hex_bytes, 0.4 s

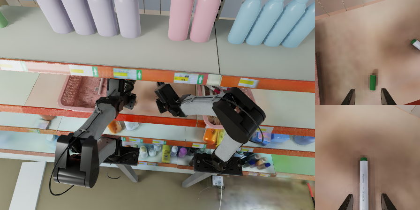R 45 799 463, -17 78 60, 92 -10 39, 39. L -124 758 459, 20 77 61, 93 5 -36, 36. Camera 844, 1 88 48, 100 -1 0

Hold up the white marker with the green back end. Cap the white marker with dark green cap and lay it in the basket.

80280A80280080080093871E8848737D66318819AC
